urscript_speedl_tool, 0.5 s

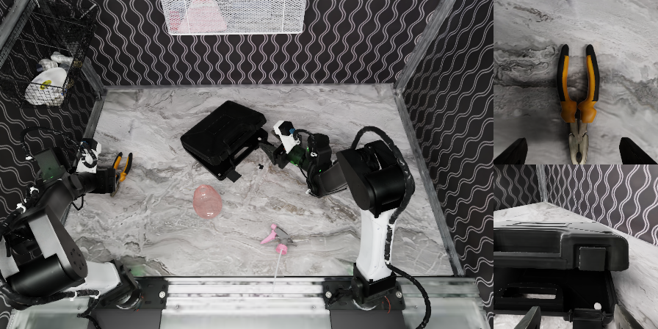R 53 764 538, -74 16 65, 66 -2 75, 57. L -440 774 423, 5 78 63, 100 -1 -6, 75. Camera 852, -2 86 51, 100 2 0

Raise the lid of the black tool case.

speedl(in_tool([-0.006, 0.000, -0.001, -0.01, 0.00, 0.01]), a=5) # right
rq_move(133) # right
speedl(in_tool([0.000, 0.000, 0.000, 0.00, 0.00, 0.00]), a=5) # left
rq_move(49) # left
